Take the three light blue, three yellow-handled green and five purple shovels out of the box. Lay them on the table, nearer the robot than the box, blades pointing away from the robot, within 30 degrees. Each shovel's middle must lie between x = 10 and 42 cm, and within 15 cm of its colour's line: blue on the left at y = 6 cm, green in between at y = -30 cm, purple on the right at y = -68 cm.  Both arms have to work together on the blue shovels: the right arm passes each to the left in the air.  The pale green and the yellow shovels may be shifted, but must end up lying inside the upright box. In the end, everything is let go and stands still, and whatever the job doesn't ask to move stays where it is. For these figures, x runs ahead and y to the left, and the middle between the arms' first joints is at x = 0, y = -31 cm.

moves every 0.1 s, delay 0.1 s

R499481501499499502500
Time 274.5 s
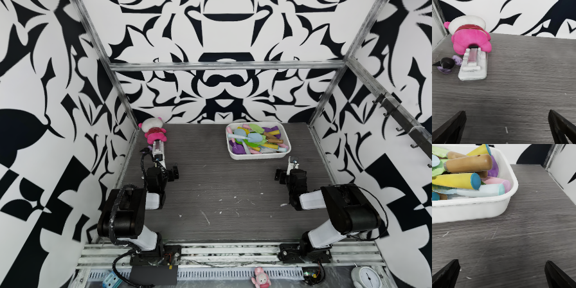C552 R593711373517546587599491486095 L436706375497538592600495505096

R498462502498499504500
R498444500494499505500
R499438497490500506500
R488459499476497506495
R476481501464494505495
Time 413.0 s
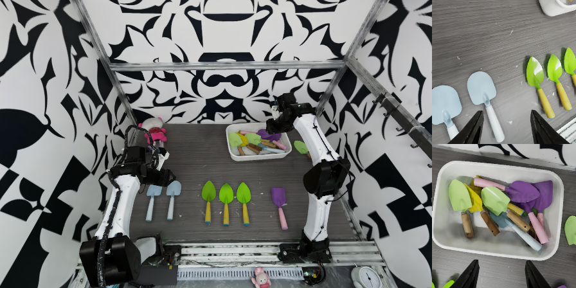C552 R568671404490589545598501520053 L449683344540583540590471468055

R498504499
R498504499
R498504500
R498504500
R498504500
R498504500
R498504500
R498504500
R498504500
R500505502502490497500
R502507504506481494500
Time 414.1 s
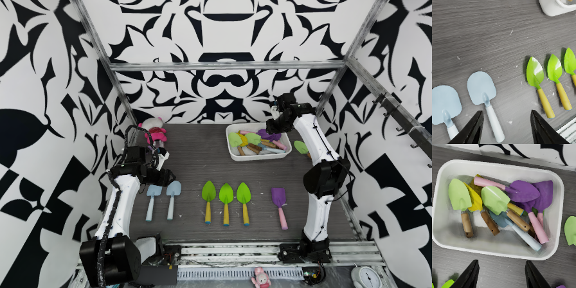C552 R568671404490589544598500521053 L449683344540583540590471468055

R505516508508470488500
R506515512512463485500
R509510519517458483500
R510510522519454481500
R508524526518453481494
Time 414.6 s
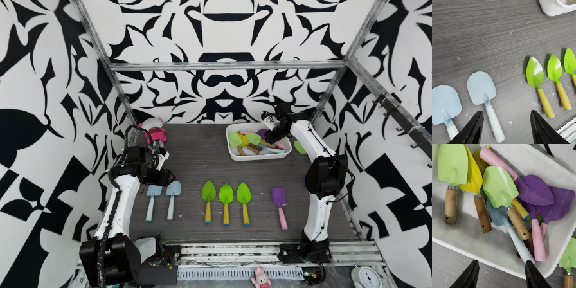C552 R570688404489591540581485557053 L449683344540583540590471468055

R506539529515454481494
R501540530512466487500
R496541529509478492500
R497522521507489496500
R499500514507496498500
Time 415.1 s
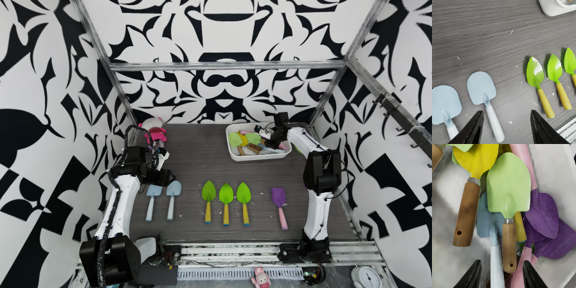C552 R571703411487589544547467582048 L449683344540583540590471468055

R500488511506499500500
R501488508505500500500
R502489506504500500500
R502489506504500500500
R502489506504501501500
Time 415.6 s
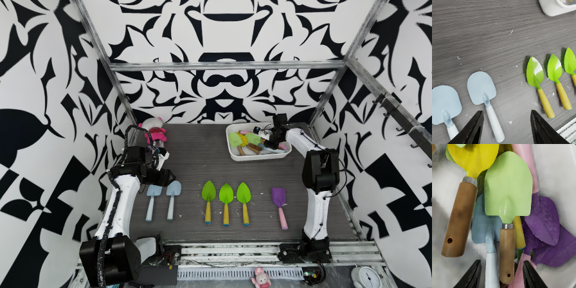C552 R571706413487588545543464583048 L449683344540583540590471468055

R502489506504501501500
R502489505503501501500
R502489505503501501500
R502490505503501501500
R502489505503501501500
R502490504503501501500
R502490504503501501500
R502490505503501501500
R502490505503501501500
R499497514505501502500
R495504523506501503500
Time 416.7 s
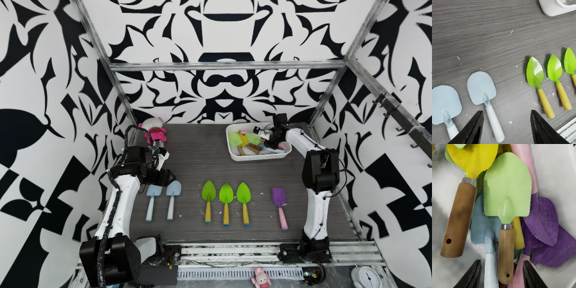C552 R571706414487588546543463583048 L449683344540583540590471468055

R492513528506501504500
R490521528504500505500
R489520523503500504500
R489515521503500504500
R490504517504500504500
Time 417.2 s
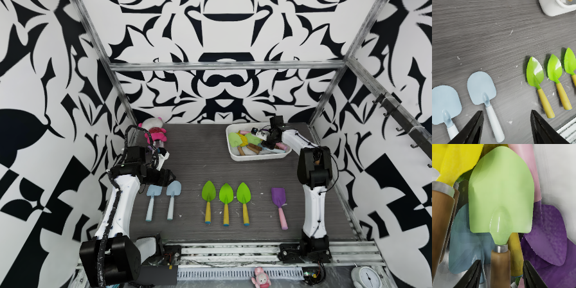C552 R570715420486587547543462582048 L449683344540583540590471468055

R492496513505500504500
R495492509504501504460
R495492507503501504460
R496493506502501503473
R496493506502501503479
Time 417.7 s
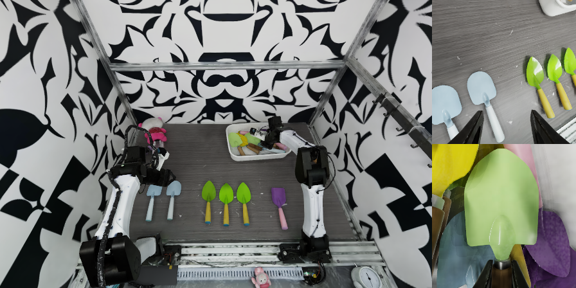C552 R568717423486586548542461582022 L449683344540583540590471468055

R496493506503501503479
R496493506502501503479
R506474502503500503490
R516455498504500503490
R515439498504500503490
R514423499505500503490
R508419503507500503490
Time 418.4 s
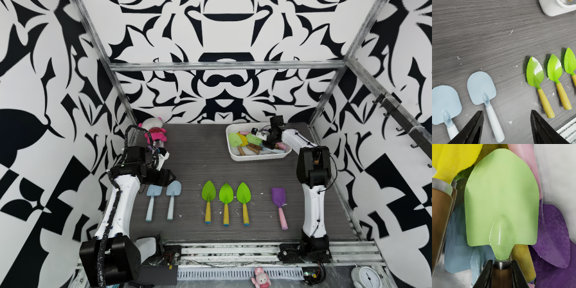C552 R571713421486588546542464583022 L449683344540583540590471468055

R502425501506499504490
R500457497502500502490
R500486496499501501490
R500496495
R501495498
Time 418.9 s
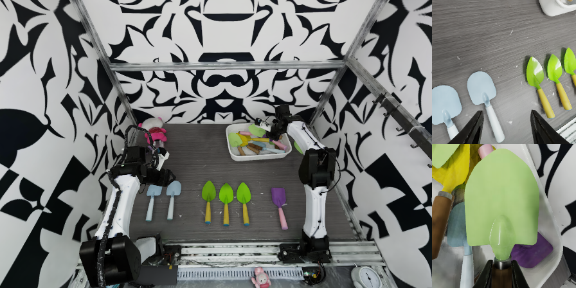C552 R572698422486586548543461582022 L449683344540583540590471468055

R503494500
R503493500
R502493501
R502493501
R503493501
R502493501
R502493501
R503493501
R502493501
R502493501
R502493501
R491496497500505500490
R480499492499508499490
R463506486497511500490
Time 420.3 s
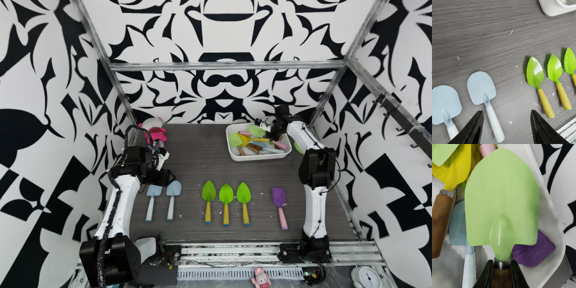C552 R572699421487587547544462582022 L449683344540583540590471468055

R452510482495513501490
R447506484497515502490
R449503487499518502490
R460511492501518501490
R469520497502517501490
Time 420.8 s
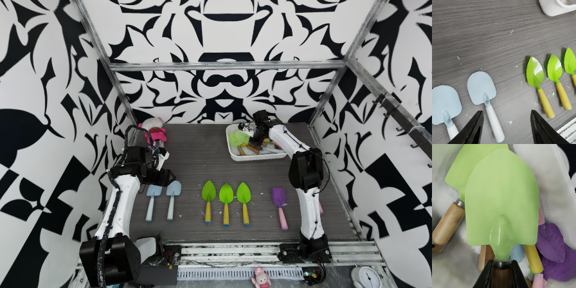C552 R549703413492590543551467579022 L449683344540583540590471468055

R486526503503513501490
R498529505503510501490
R506524508503508501490
R506516510503506501490
R504501512504504503490
